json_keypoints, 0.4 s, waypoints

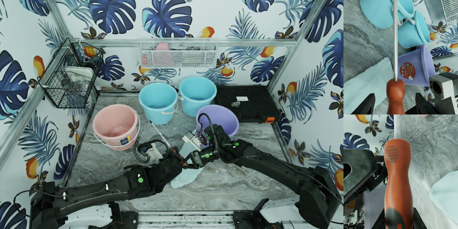R 184 10 183, -14 85 -51, 54 -36 -76, 32. L 219 62 213, 84 -28 -46, 22 -59 77, 54. Camera -133 66 902, 63 -1 -78, 0 -100 1
{"right": {"points": [201.4, -92.1, 243.4, 170.4, 19.3, 202.3, 198.5, 0.6, 162.9]}, "left": {"points": [117.9, 96.2, 267.9, 227.4, 40.4, 241.7, 210.7, 84.4, 184.1]}}

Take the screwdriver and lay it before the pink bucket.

{"right": {"points": [201.2, -92.1, 243.5, 178.9, 13.6, 190.3, 189.7, 6.4, 175.1]}, "left": {"points": [130.7, 90.6, 258.4, 239.1, 32.8, 231.8, 223.4, 77.7, 174.5]}}
